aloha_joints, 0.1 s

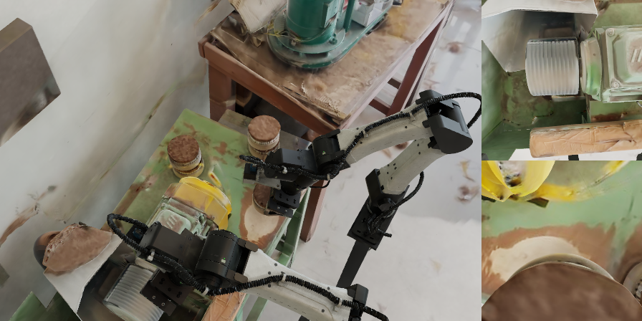R joints 38 70 42 -35 8 13, 238 -70 93, 43 17 -89, 38 -92 1, 84. L joints 14 76 98 -84 6 12, 273 273 316, 49 0 -87, 1 -100 0, 94. Camera -35 513 1334, 27 -44 -86, -85 -52 0
[0.240, 1.327, 1.714, -1.460, 0.113, 0.202, 1.00, 0.656, 1.223, 0.726, -0.606, 0.136, 0.231, 0.89]

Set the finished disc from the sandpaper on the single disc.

[0.240, 1.327, 1.714, -1.460, 0.113, 0.202, 1.00, 0.664, 1.198, 0.755, -0.639, 0.139, 0.232, 0.84]
